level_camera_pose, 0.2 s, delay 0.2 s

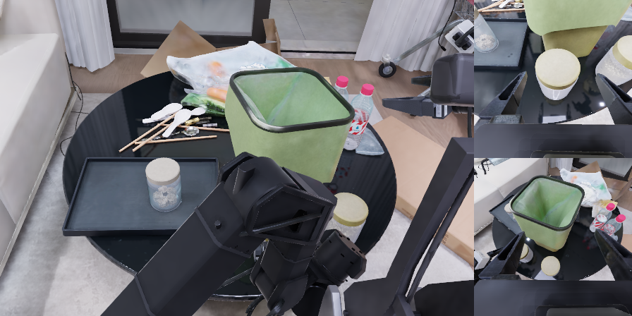R 305 328 536, -63 42 66, 72 0 69, 101. L 128 588 423, -5 43 90, 100 -1 6, 101. Camera 719, 4 68 73, 100 -6 0
R576582384437542566572500569101 L532647356495543590600499506101

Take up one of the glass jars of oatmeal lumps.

L531660364495543590600499506101
